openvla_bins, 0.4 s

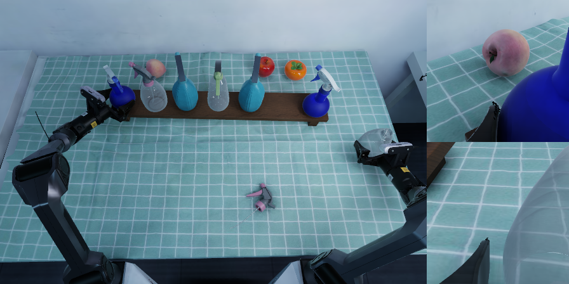R 535 5 886, -9 -66 75, 99 -9 4, 99. L -321 -159 932, 57 -63 53, 81 53 -25, 84. Camera 857, -2 -43 -90

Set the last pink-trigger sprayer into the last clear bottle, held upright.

128 129 128 128 128 130 147 127 128 128 128 128 128 113
